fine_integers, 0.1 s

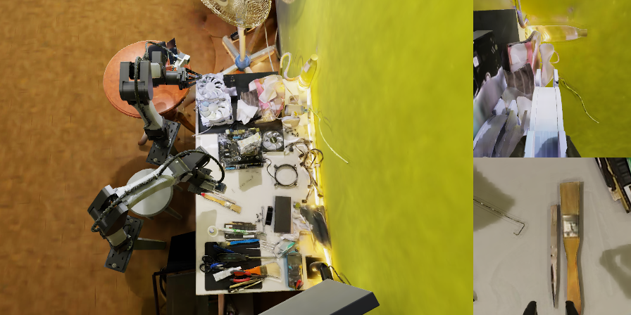R 278 72 82, 52 -6 -85, -12 -99 0, 22. L 86 500 118, 94 32 -8, 9 -2 100, 25. Camera 437 -119 1255, -9 28 -96, 96 29 0
27794,7178,8182,29847,-1722,8515,2183,8634,50020,11808,11274,15000,14249,2481

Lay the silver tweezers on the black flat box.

27788,7169,8179,29849,-1724,8518,2080,8445,53900,12076,11007,14738,13779,0
